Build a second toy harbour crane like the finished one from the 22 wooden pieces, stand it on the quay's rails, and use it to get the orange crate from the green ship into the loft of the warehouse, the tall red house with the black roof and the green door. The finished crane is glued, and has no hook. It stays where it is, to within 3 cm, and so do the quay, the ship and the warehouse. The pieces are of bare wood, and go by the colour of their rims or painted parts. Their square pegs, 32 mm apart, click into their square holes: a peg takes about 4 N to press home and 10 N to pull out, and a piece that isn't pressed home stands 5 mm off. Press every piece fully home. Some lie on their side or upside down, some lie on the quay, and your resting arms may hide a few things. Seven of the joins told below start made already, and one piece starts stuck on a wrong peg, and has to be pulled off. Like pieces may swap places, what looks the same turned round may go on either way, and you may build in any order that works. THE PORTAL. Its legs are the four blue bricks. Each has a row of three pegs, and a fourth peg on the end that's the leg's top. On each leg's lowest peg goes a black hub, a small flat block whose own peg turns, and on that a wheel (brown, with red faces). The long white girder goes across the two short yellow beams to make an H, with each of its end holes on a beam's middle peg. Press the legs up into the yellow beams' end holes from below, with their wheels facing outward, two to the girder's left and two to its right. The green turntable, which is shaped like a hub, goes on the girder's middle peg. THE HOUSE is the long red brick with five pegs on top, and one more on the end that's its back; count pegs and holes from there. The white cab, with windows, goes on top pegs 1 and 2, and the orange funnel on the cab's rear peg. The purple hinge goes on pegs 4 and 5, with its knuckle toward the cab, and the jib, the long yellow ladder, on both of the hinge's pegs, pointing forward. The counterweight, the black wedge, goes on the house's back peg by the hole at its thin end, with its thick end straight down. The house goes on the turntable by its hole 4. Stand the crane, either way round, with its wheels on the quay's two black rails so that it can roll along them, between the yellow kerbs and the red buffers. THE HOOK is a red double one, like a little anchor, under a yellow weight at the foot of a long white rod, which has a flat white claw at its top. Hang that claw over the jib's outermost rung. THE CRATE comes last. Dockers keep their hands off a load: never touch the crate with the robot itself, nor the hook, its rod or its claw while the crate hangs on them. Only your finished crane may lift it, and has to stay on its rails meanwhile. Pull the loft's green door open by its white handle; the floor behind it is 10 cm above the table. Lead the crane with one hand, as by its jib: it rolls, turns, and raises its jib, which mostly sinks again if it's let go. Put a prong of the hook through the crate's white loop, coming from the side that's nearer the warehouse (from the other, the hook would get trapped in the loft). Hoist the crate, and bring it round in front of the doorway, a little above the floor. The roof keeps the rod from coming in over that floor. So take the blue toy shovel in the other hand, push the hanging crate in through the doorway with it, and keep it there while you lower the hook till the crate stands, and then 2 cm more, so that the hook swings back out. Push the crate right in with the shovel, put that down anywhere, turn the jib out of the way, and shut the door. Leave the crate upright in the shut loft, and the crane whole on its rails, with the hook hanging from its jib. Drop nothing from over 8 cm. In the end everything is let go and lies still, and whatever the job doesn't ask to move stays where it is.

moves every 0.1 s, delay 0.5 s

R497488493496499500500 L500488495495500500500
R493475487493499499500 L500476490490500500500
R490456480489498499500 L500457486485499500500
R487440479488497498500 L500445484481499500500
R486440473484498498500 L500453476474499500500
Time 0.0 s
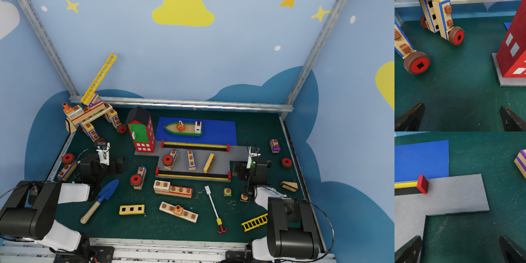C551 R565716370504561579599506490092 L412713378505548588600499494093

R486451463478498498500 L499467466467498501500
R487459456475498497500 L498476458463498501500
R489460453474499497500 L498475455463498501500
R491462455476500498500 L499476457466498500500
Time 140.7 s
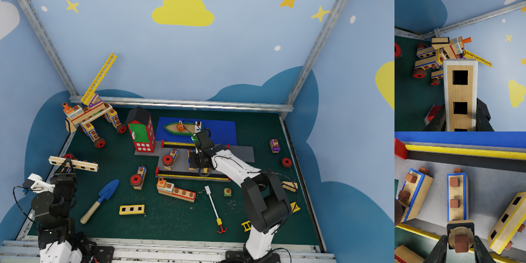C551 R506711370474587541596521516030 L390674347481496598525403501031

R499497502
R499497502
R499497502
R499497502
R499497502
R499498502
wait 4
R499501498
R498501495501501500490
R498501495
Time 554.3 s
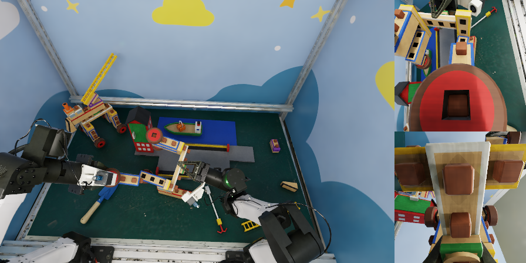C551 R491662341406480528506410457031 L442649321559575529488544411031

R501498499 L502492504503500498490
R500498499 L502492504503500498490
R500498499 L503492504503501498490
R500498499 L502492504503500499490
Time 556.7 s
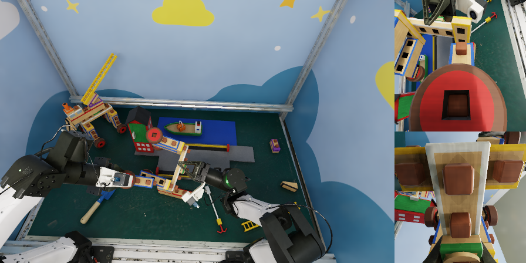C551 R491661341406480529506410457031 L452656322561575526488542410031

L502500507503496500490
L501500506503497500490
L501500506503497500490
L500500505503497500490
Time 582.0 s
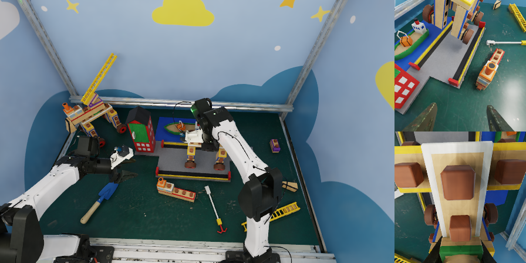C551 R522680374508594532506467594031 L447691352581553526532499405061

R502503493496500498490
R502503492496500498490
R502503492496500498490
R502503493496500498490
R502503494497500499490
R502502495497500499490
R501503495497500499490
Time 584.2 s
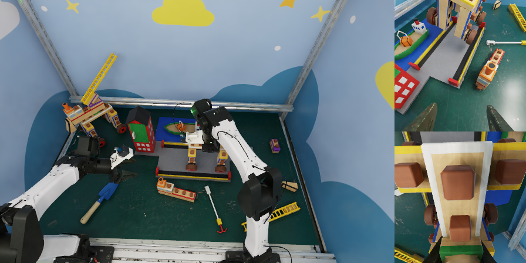C551 R523680372510595529506470595031 L447691352581553526532499405061

R500511503495500500490
R500513502494500500490
R502511502494500500490
R503509502495500501490
R504507501496500500490
R504507500495499500490
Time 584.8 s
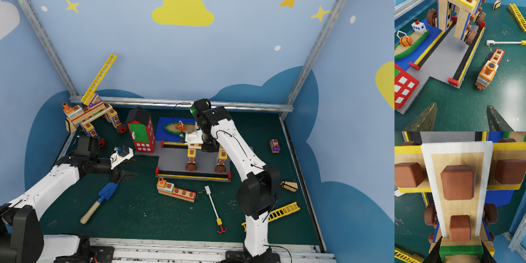C551 R522682373510596528506472596031 L447691352581553526532498405061

R503507500495499500490
R503509501494499500490
R503510500494499500490
R504508498495499500490
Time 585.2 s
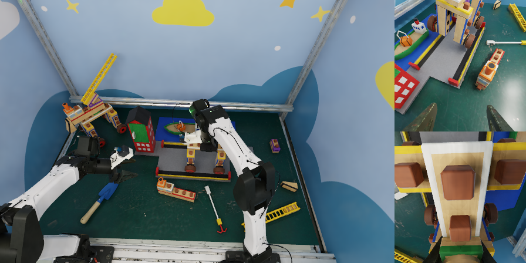C551 R521685375510597524506475597031 L447691352581553526532498405061

R504505497496498500490
R504502496496498500490
R503502496496498500490
R503502496497499500490
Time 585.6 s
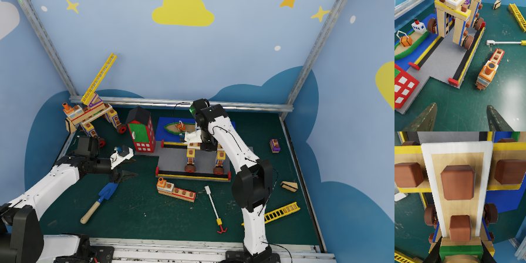C551 R522687376510597522507477597031 L447691352581553526532498405061

R504502495497499500490
R504503495497499500490
R504503495497498500490
R504503495497498500490
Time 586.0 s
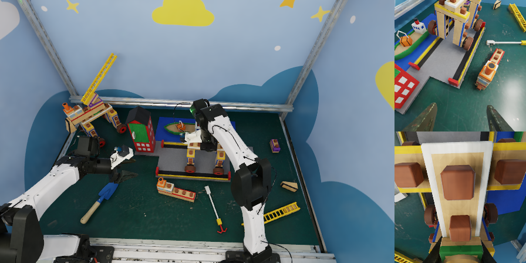C551 R522688377510597520508479598031 L447691352581553526532498405061

R504503495497499500490
R504503495497499500490
R504502495497499500490
R504503495497499499490
R504503495497499499490
R504505494497499500490
R504507493497498500490
R504509492497498500490
R505510491497499500490
R505508491
R504505491
R504503490
R504504491
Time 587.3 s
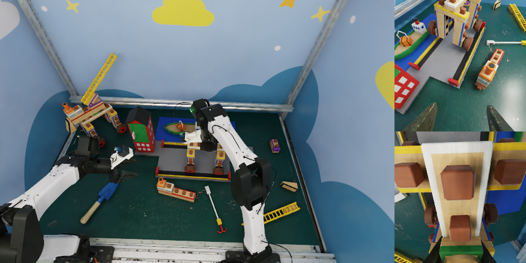C551 R522689377510598520507480598031 L447691352581553526532498405061

R504504492497498500490
R504504492497498500490
R504504492497498500490
R504504492497499500490
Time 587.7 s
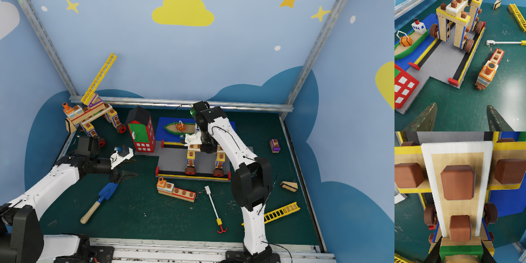C551 R522691376510598519508480598031 L447691352581553526532498405061

R504504492497499500490
R504504492497499500490
R504504492497499499490
R504504492497499499490
R504504492497499499490
R504504492497499499490
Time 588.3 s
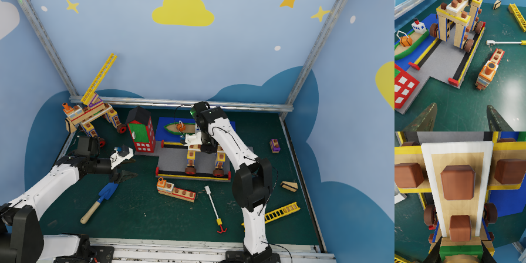C551 R522691376510598520507479598031 L447691352581553526532498405061

R504504492497499500490
R504502491497499500490
R504500490497499499490
R504499488497499499490
R504499486497499499490
R504500485497499499490
R504500485497499499490
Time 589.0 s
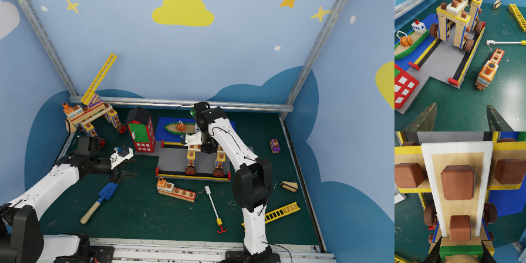C551 R522691376509597520507479598031 L447691352581553526532498405061

R504501486497500500490
R504502487496500500490
R504503487496500499490
R504503488496500499490
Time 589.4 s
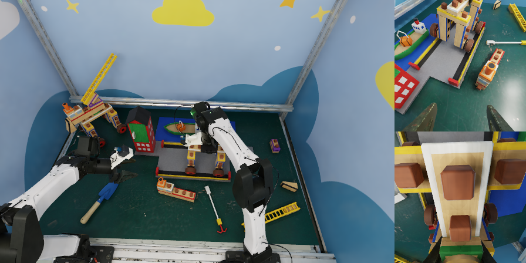C551 R522691376509597520507479598031 L447691352581553526532498405061

R504503488496500499490
R504503488496500499490
R504503488496500499490
R504503488496500499490
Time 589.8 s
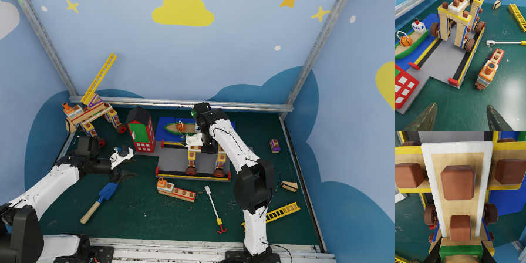C551 R522691375509597521507478597031 L447691352581553526532498405061

R503503488496500499490
R503503489496500499490
R502503490496500499490
R502502492496500499490
R501502492496499500490
R501502492496500500490
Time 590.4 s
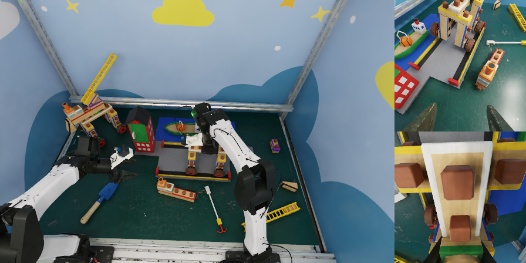C551 R523691375509597522507478597031 L447691352581553526532498405061

R501502492496500500490
R501502492496499500490
R501502492496499500490
R501502493496499500490
R501502493496500500490
R501502493496500500490
R501502493496499500490
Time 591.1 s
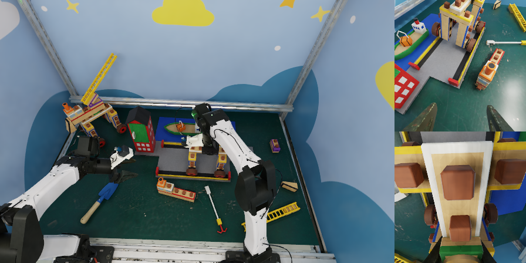C551 R523691374510597521507478597031 L447691352581553526532498405061

R501502493496499500490
R501503494495499500490
R501503495494499500490
R500503497493499500490
R499504499492499500490
R499505502492499500490
R499505501491499500490
R500505500491499500490
R500504500492499501490
R500504498493499501509
R500504498495499501500
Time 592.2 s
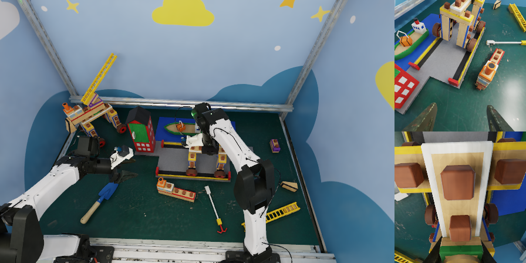C551 R523691374510598519507481598031 L447691352581553526532498405061

R499504497495499501514
R499505497495499501500
R500505497496499500500
R500506497495499500500
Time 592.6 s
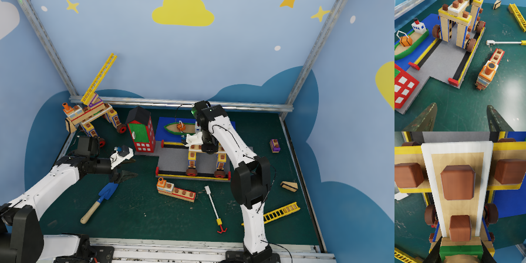C551 R523692376510598515507485599031 L447691352581553526532498405061

R500507497495499500500
R500507497495499500500
R500507497495499500509
R500508497495499500509
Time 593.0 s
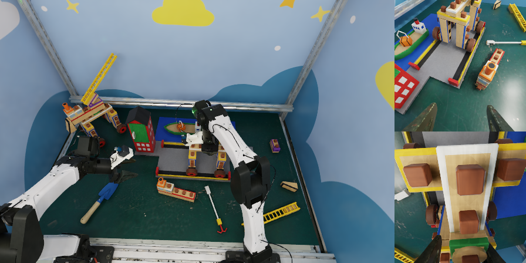C551 R523692376509599514507485599044 L447691352581553526532498405061

R500508497495499500510
R500508497496499500506
R500509497496499499509
R500509497496499499507
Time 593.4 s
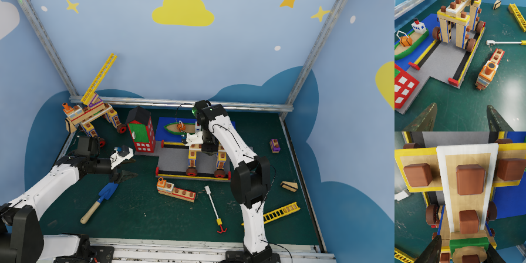C551 R523692376509599514507485599044 L447691352581553526532498405061

R500510497496499499508
R500510497496499499505
R500510497495499499509
R501511496495499499507
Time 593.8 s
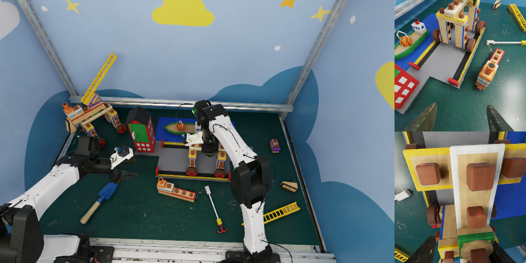C551 R523692376509599514508485599058 L447691352581553526532498405061

R501511496495499499500
R501511497496499499500
R501511497496499499500
R501511497496499499500
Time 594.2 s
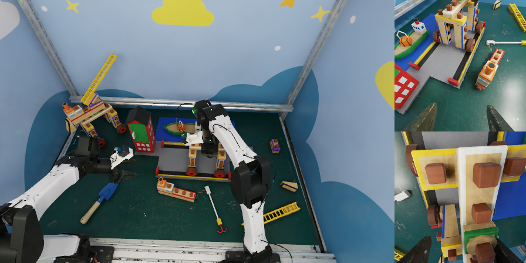C551 R523692376508599514508485599071 L447691352581553526532498405061

R501511497496499499500
R501511497496499499500
R501509497496499499500
R501508497496499499500
R500507498497500499500
R500507498497500499500
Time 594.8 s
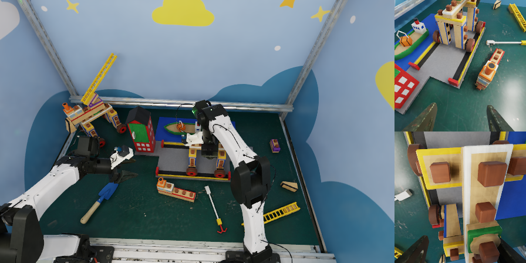C551 R523692376509599514508486599076 L447691352581553526532498405061

R500507498497500499500
R500507498497500499500
R500507498497500499500
R500507498497500499500
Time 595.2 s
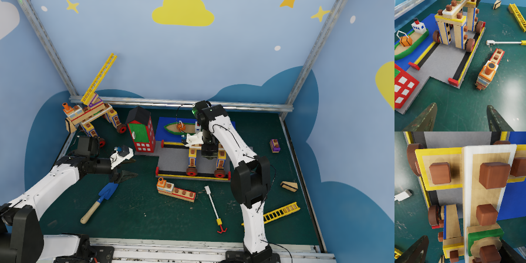C551 R523692376508599513507486599076 L447691352581553526532498405061

R500506498
R501503498
R501500498
R501498498
R501498498
R501498498
R501499498
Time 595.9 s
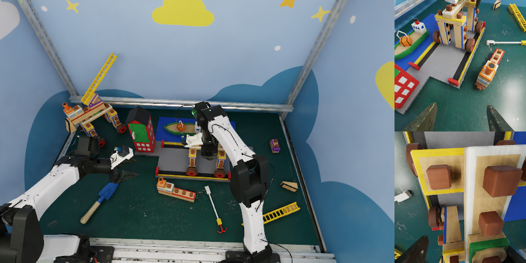C551 R523694376509599511507488599076 L447691352581553526532498405061

R501499498
R501498498
R501499498
R501499498
R500494502503500502500
R499489506507500504500
R499483508511501506500
R499474510515501507500
R499463511519501509500
R499456511522501510500
R500453511523501510500
R500453512523501510500
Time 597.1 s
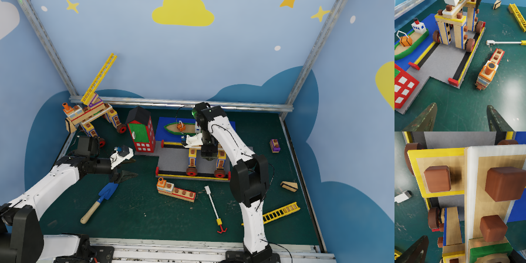C551 R523696376509599511507488599076 L447691352581553526532498405061

R507452515520505510500
R513451518518509511500
R523458520514516512500
R529463520511521513500
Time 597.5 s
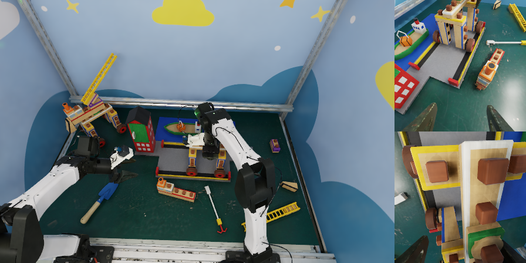C551 R523692376504598520508480598076 L447691352581553526532498405061

R532467520510524514492
R533470518510525514492
R534475518510525514495
R535478518510526514500
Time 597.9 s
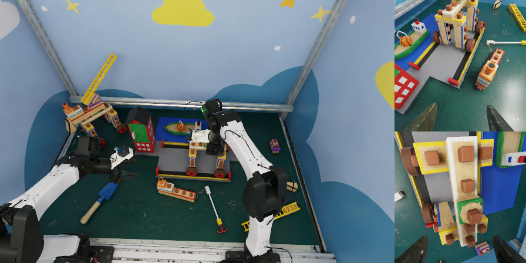C551 R527684376500596529514471595076 L447691352581553526532498405061

R536482519511525514500
R537487520511524513500
R526486519512518510500
R526486521513517509500
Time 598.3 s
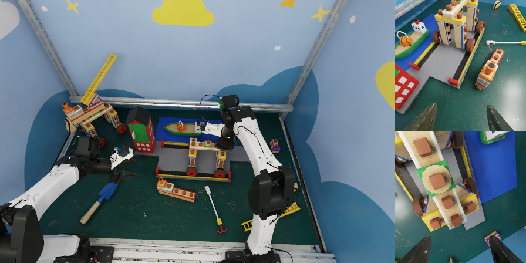C551 R539683379499596529538473589069 L447691352581553526532498405061

R528487523514517508500
R530489524514517508500
R536491526514518507500
R536493528515517506500
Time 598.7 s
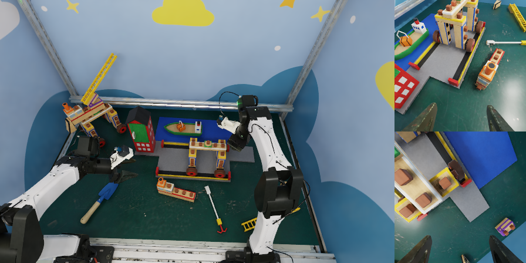C551 R553685381497596529561479576068 L447691352581553526532498405061

R537496529514516506500
R526494526513512504500
R527497527512512504500
R529502528512513504500
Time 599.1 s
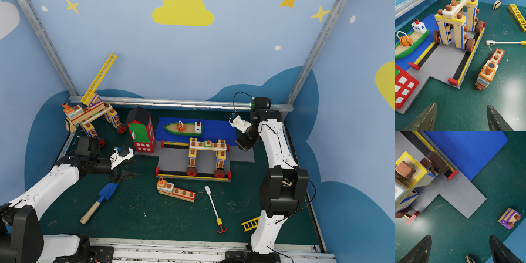C551 R563688382496595531574482565068 L447691352581553526532498405061

R535507530511514504500
R530503526511512503500
R531502527511513503500
R531500528511514504500
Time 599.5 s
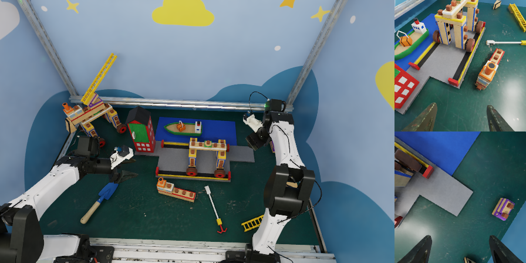C551 R574690385497593536584483552068 L447691352581553526532498405061

R534502530511516504500
R542503532511519505500
R543499535512522505500
R533489534514517504500
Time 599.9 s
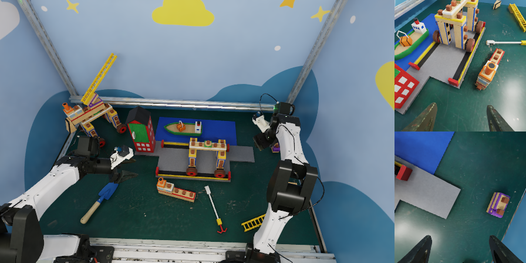C551 R583695388498593538590485541068 L447691352581553526532498405061

R532489534513519504500
R532491533512520506500
R527490531512516504500
R524497526511515503500
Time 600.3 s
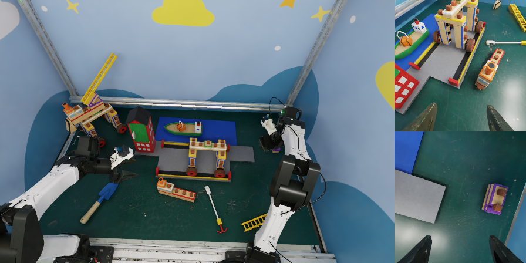C551 R593704389498593536596491527068 L447691352581553526532498405061

R518499523510512502500
R516499525511511501500
R516501524510510501500
R515495521510508500500
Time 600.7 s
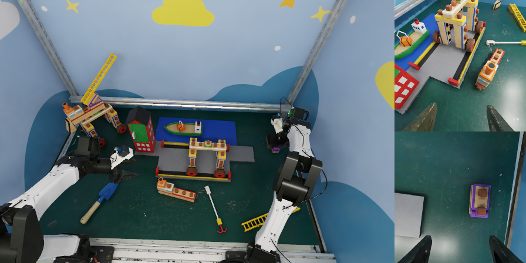C551 R601707393499593538600497509068 L447691352581553526532498405061

R512494519510505499500
R510492519510504498500
R509494518510503497500
R508498516509502498500
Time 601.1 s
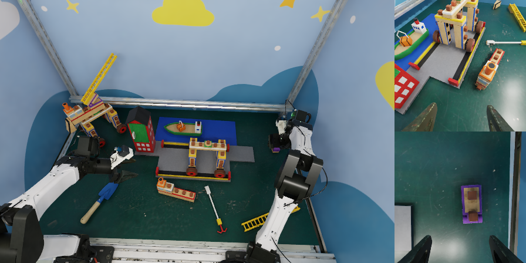C551 R605712395499593538600501499068 L447691352581553526532498405061

R507501515508502498500
R508500516509502498500
R508498516509502497500
R508495516509502497500
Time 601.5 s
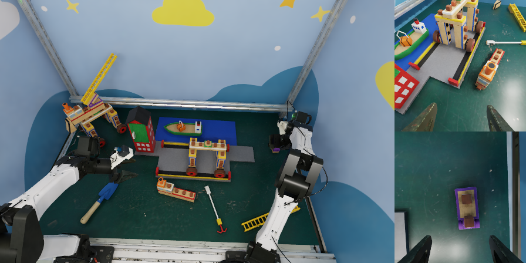C551 R606714396500592539600503495068 L447691352581553526532498405061

R508491516509502497500
R508490516508502497500
R508490515508502498500
R508490515508502498500
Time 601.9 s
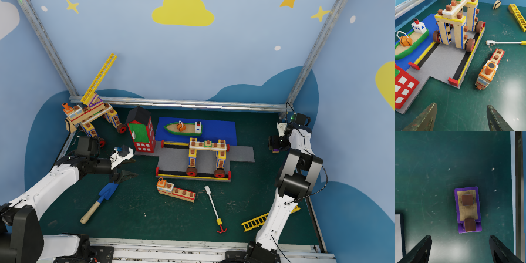C551 R606717396499592539600503495068 L447691352581553526532498405061

R508490515508502498500
R508490515508502497500
R508490515508502497500
R508490515508502497500
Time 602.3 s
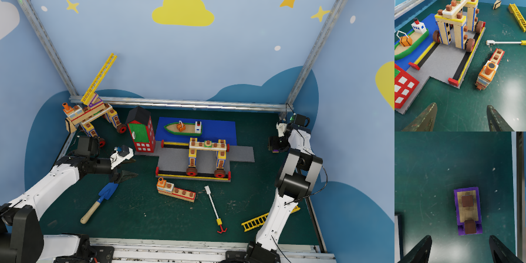C551 R606718396500592540600503495068 L447691352581553526532498405061

R508490515508502497500
R508490515508502497500
R507491514507502498500
R506492511506502498500
R505493507504501498500
R504494505503501499500
R504495504
R503495504
R504495504
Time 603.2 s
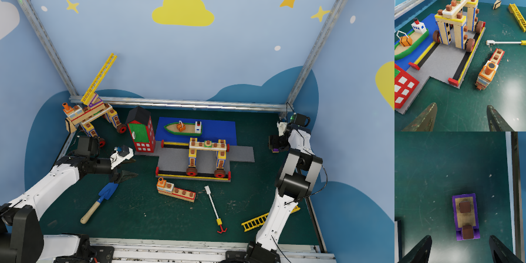C551 R607717398501590543600502494068 L447691352581553526532498405061

R503495504
R503495504
R503495504
R503495504
R503495504
R503495504
R503496503
R502496503
R501496503
R501496502
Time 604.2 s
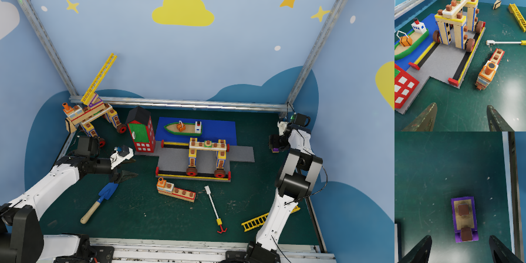C551 R607717399501590544600502493068 L447691352581553526532498405061

R501496502
R501496502
R501496502
R501497502
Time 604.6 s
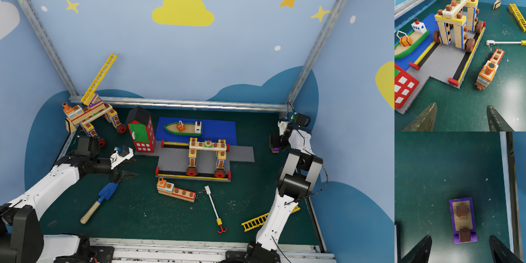C551 R608717399502589545600501493068 L447691352581553526532498405061

R501496502
R501497502
R501497502
R501497502
R501505505
R502512508
R502512508
R501515508500501499500
R501513509
R501510510
R500510510
R500508509
R501506510
R501502509
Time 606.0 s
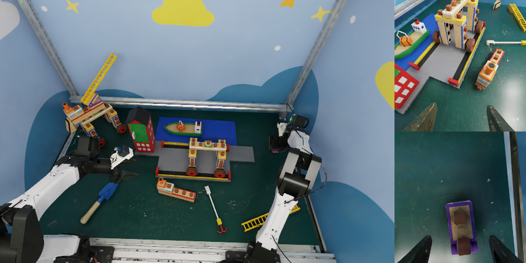C551 R608721401502589545600502492068 L447691352581553526532498405061

R500502510
R500502510
R499502509
R499501508
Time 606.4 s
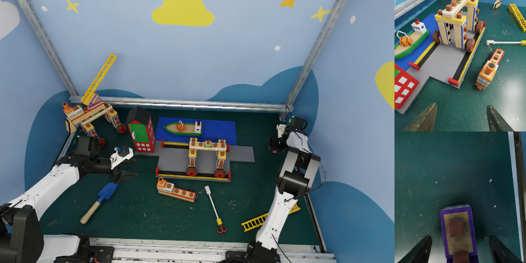C551 R609725401502590544600502491068 L447691352581553526532498405061

R498499506
R498498506
R498498506
R498498506
